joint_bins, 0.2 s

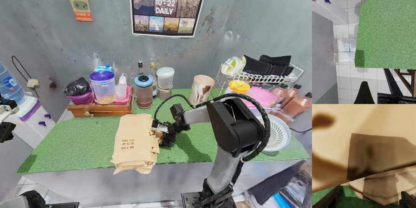R joints 14 103 51 -22 -30 -60, 310 -149 14, 11 54 -83, 98 -21 0, 88. L joints 32 67 69 -71 3 35, 214 437 215, 34 16 -93, -2 -98 -18, 0. Camera -83 -65 637, 73 -8 -67, -8 -100 4

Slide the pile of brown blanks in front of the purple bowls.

125 126 129 126 134 129 243 128 128 128 128 128 128 0
